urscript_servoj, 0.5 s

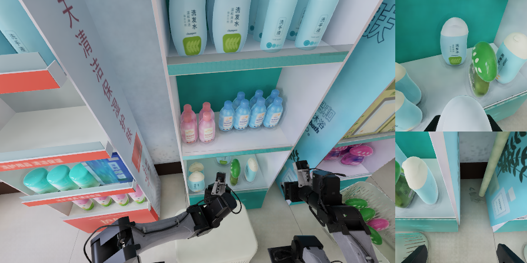R joints -6 36 45 -51 -3 -4, 220 -327 203, 74 -1 -67, -1 -100 0, 73. L joints -70 93 58 0 -41 -28, 258 -47 171, 83 -35 -43, -37 -93 4, 42. Camera -76 63 884, 68 -4 -73, -10 -99 -3
servoj([-0.1018, 0.6219, 0.7767, -0.8843, -0.0578, -0.0631]) # right
rq_move(52) # right
servoj([-1.2167, 1.6235, 1.0138, 0.0031, -0.7166, -0.4920]) # left
rq_move(139) # left

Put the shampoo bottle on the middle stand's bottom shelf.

rq_move(49) # right
servoj([-1.0639, 1.8984, 1.3214, -0.0791, -0.7655, -0.5015]) # left
rq_move(255) # left
